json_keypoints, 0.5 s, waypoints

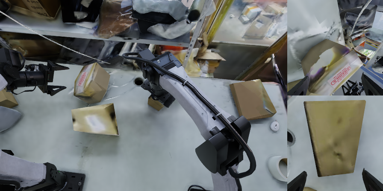R 371 -55 119, 13 -11 -99, -58 -81 1, 92. L 398 363 138, 52 -53 -67, 66 -25 71, 87. Camera 99 -20 700, 41 5 -91, 11 -99 0
{"right": {"points": [354.9, -41.9, 237.7, 403.3, -9.3, 118.8, 338.2, -100.2, 120.0]}, "left": {"points": [336.5, 427.2, 218.4, 433.7, 349.9, 175.6, 363.1, 376.5, 100.2]}}

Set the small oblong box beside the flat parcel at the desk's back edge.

{"right": {"points": [355.0, -41.3, 237.3, 403.3, -8.7, 118.4, 338.2, -99.6, 119.6]}, "left": {"points": [336.8, 428.1, 157.0, 441.4, 359.1, 118.0, 361.8, 360.4, 47.4]}}
